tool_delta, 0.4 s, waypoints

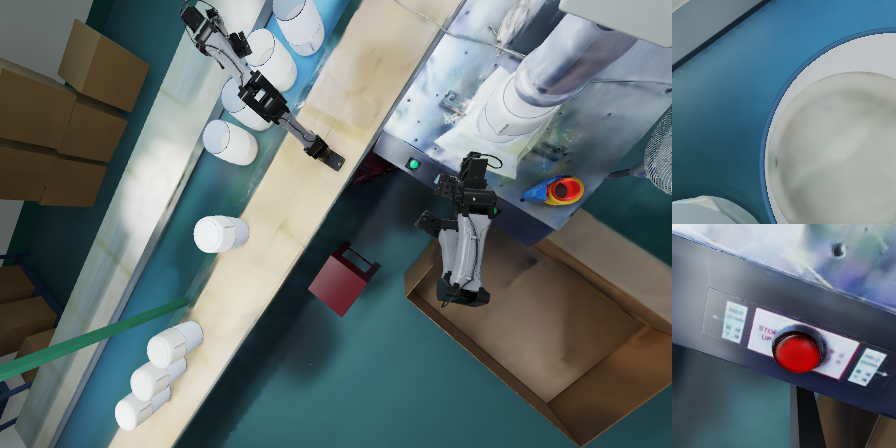R 186 845 112, 5 96 28, 96 3 -27, 91. L -620 732 653, -25 83 50, 94 9 32, 91. Camera 968, -28 96 -3, 96 28 0

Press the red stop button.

R488503490498494500501 L500500500500500500501
